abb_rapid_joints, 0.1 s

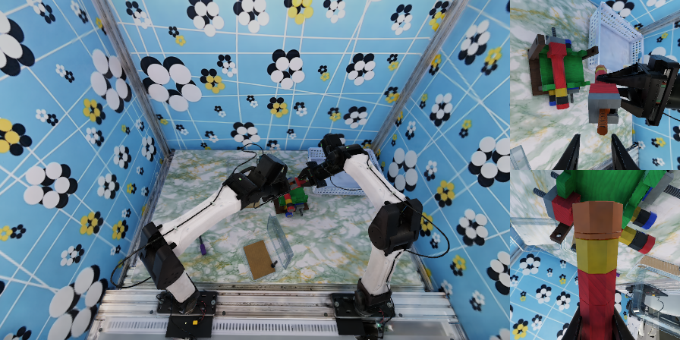R joints 14 110 104 -69 -40 80, 378 -99 212, 6 66 -74, -86 -35 -38, 26. L joints -47 92 90 -40 1 -60, 316 -30 272, 50 -54 -67, 3 -77 64, 26. Camera -124 65 896, 64 1 -77, 1 -100 0
T_ROB_R: MoveAbsJ [14.0,109.9,104.0,-68.6,-39.7,80.2], vmax, fine, tool0;
T_ROB_R: g_MoveTo 25.9;
T_ROB_L: MoveAbsJ [-46.9,92.3,90.0,-39.8,1.4,-59.8], vmax, fine, tool0;
T_ROB_L: g_MoveTo 26.3;

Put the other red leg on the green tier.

T_ROB_R: g_MoveTo 0.0;
T_ROB_L: MoveAbsJ [-47.0,93.7,90.9,-37.2,1.8,-59.7], vmax, fine, tool0;
T_ROB_L: g_MoveTo 26.5;
